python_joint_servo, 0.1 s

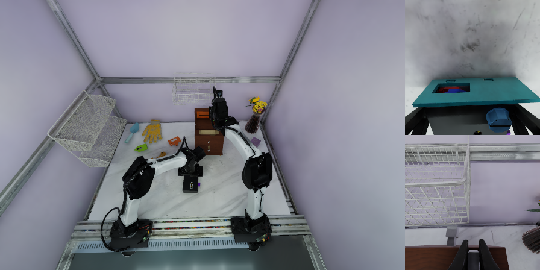R joints 21 112 107 -17 21 7, 568 -154 324, 94 -3 -35, -3 -100 1, 12. L joints -48 120 89 -56 -3 -44, 277 8 37, 6 -2 -100, -7 -100 1, 95. Camera -109 -49 904, 63 -2 -78, -3 -100 0
right.servo_j([0.359, 1.950, 1.872, -0.290, 0.368, 0.124])
right.gripper.move(0.012)
left.servo_j([-0.831, 2.093, 1.546, -0.971, -0.044, -0.764])
left.gripper.move(0.095)

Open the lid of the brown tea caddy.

right.servo_j([0.359, 1.941, 1.865, -0.295, 0.363, 0.126])
right.gripper.move(0.009)
